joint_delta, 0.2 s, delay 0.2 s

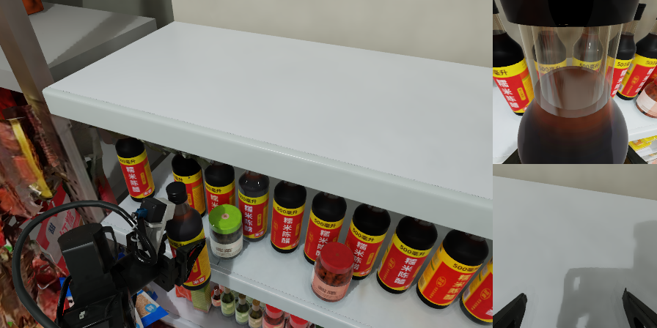R joints -19 67 103 -70 -15 -11, 274 -275 419, 85 -1 -52, 0 -100 1, 92. L joints 33 24 10 -13 58 20, 227 209 149, 87 -44 -24, -44 -90 5, 64. Camera -132 39 638, 76 12 -64, 16 -99 0

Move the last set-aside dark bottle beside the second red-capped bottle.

L553661549680561506459
